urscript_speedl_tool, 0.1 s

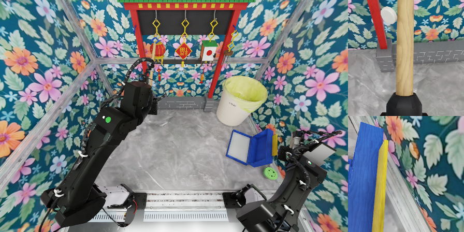R 575 580 236, 52 66 55, 84 -29 -45, 0. L -109 372 385, 5 47 88, 100 1 -7, 24. Camera 799, 0 78 62, 100 0 0

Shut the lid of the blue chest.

speedl(in_tool([0.000, 0.000, 0.000, 0.00, 0.00, 0.00]), a=5) # right
rq_move(255) # right
speedl(in_tool([0.000, 0.000, 0.000, 0.00, 0.00, 0.00]), a=5) # left
rq_move(255) # left
